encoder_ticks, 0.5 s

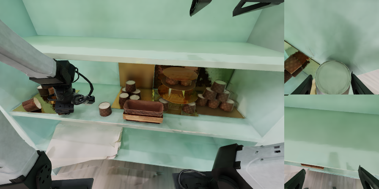R joints 47 61 105 -89 39 31, 194 -176 418, 83 -2 -55, -2 -100 2, 92. L joints 6 95 48 -18 -18 86, 348 321 38, 37 36 -85, -88 -17 -45, 62. Camera -94 -4 402, 82 -6 -56, -6 -100 2
2582,2739,3239,1032,2491,2403,92,2114,3126,2598,1838,1840,3023,62

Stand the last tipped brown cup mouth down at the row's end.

2582,2739,3239,1032,2491,2403,92,2113,3091,2558,1876,1835,3026,55
